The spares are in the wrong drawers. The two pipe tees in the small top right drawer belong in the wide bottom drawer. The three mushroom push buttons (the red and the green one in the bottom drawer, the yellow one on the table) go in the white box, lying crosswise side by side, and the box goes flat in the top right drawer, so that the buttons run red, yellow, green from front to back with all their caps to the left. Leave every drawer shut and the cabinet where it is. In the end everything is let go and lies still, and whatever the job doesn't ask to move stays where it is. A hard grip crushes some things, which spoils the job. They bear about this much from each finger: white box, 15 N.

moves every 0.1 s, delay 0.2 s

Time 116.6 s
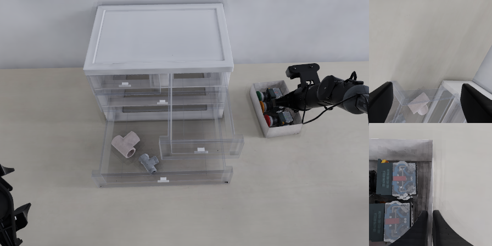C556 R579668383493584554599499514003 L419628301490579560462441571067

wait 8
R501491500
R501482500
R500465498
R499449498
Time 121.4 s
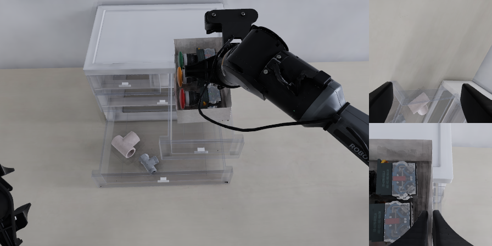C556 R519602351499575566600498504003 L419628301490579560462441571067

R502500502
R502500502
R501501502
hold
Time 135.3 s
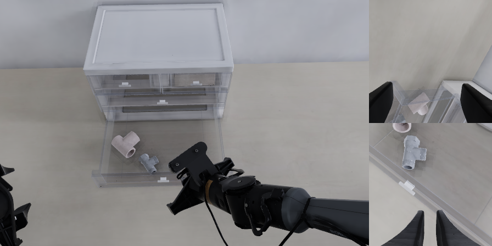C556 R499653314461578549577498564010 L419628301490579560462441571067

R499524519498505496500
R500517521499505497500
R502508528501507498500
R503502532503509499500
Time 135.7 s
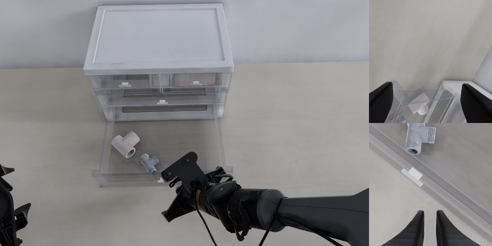C556 R497663314464581546577498563010 L419628301490579560462441571067

R503500540505512499500
R504499545507514500500
R507498547508514499500
R509497549509515499500
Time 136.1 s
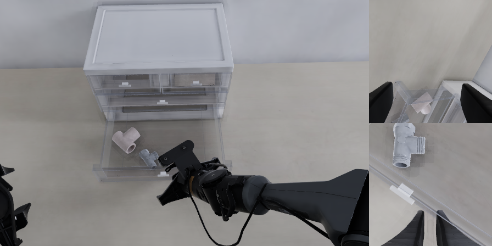C556 R495665324466580549582500557010 L419628301490579560462441571067

R509497550509515499500
R510497549510515499500
R510496550510515500500
R510496550511514501500
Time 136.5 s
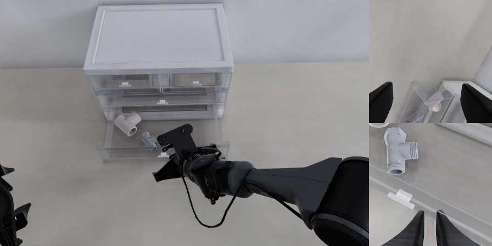C556 R494665338472576559589498546010 L419628301490579560462441571067

R511496548511514501500
R511496535508511500500
R511496530508510499500
R511495527507509499500
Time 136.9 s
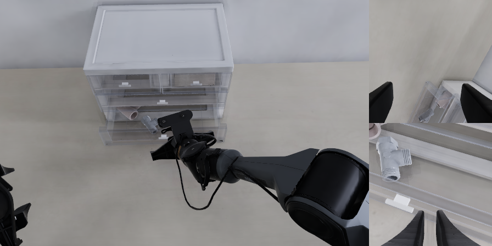C556 R493665350476570567593498536010 L419628301490579560462441571067

R510495527508508499500
R510495524507508499500
R511495521507507499500
R510495518506507499500
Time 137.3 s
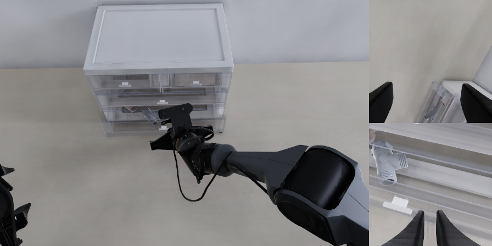C556 R493666358479566572596498529010 L419628301490579560462441571067

R511495516505506499500
R511495516505506499500
R511495516505506499500
R510494515505506499500
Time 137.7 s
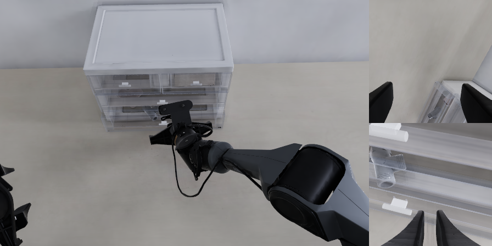C556 R493666362480564574596499526010 L419628301490579560462441571067

R510494512505505498500
R511494509504505498500
R510495507504504498500
R510494506504504498500
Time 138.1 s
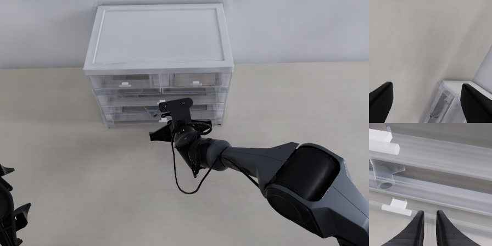C556 R493666365481563576597500524010 L419628301490579560462441571067

R511495506504504498500
R510495506504504497500
R509496505503503498500
R506497503502502498500
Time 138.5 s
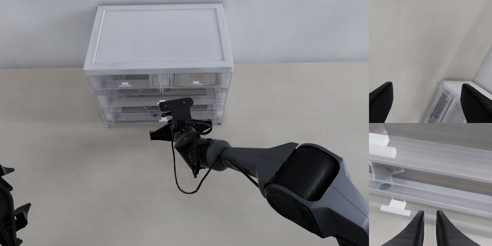C556 R493666365482562576597500523010 L419628301490579560462441571067

R503499501
R502499500
hold
hold
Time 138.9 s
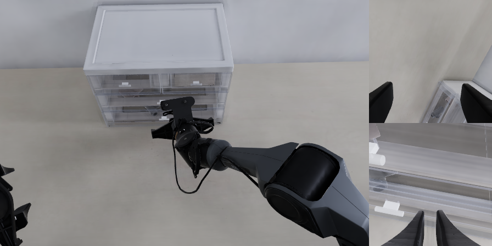C556 R494665366485560578598497521010 L419628301490579560462441571067

hold
hold
hold
hold
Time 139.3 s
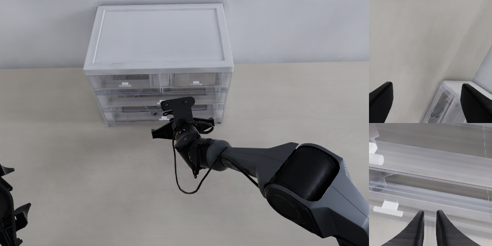C556 R495665366485560579598497521010 L419628301490579560462441571067

hold
R502495486499500500508
R504489473499500501508
R502488471
R502477469500498502526
R505469468500497502526
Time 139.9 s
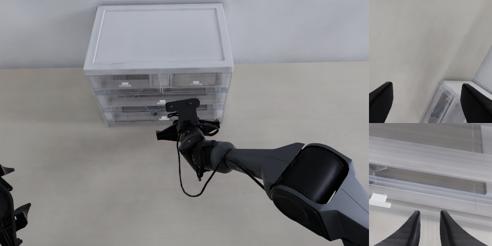C556 R499663364489561579598495518018 L419628301490579560462441571067

R511462466500497502539
R513459466500498502527
R506473475499498501514
R499488484
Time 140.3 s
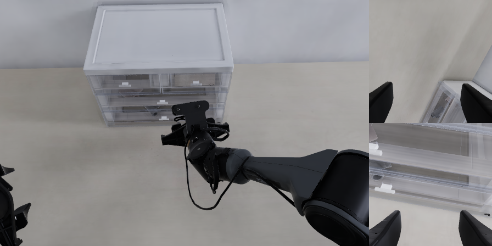C556 R504653355487559580598496519061 L419628301490579560462441571067

R494499490498497501500
R492503492498497501500
R491502492498497501500
R490501493498497502500
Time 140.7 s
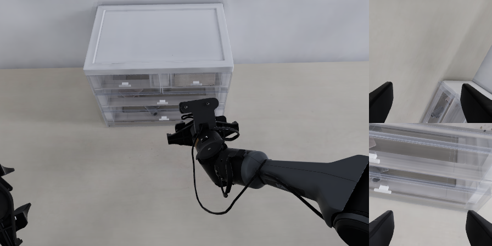C556 R507647352488559580598495518069 L419628301490579560462441571067

R491500494498497502500
R494500496
R496501497
R498501499
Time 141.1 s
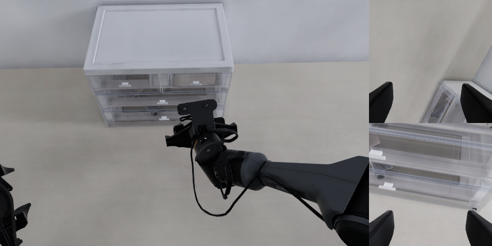C556 R505647351486560579598496519069 L419628301490579560462441571067

hold
hold
hold
hold
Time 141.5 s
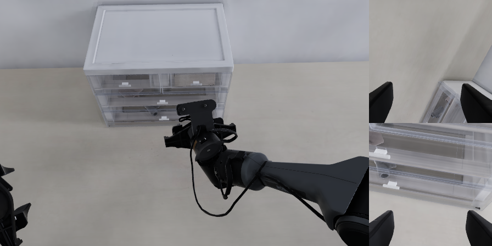C556 R505647350485560579598497520069 L419628301490579560462441571067

hold
hold
hold
hold
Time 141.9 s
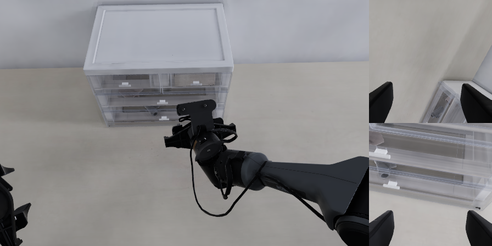C556 R505647350485560578598497521069 L419628301490579560462441571067

hold
hold
hold
hold
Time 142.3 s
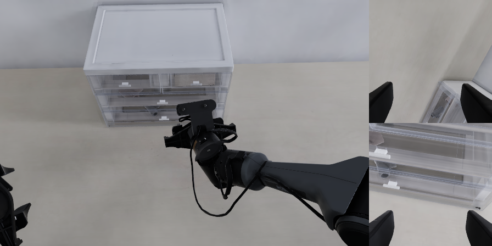C556 R505647350485560578598497521069 L419628301490579560462441571067

hold
hold
hold
hold
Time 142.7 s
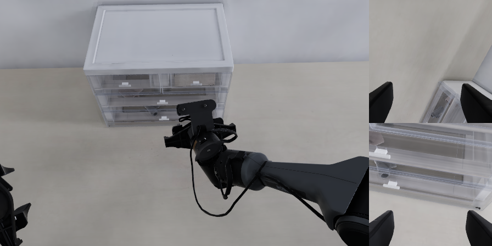C556 R505647350485560578598497521069 L419628301490579560462441571067

done
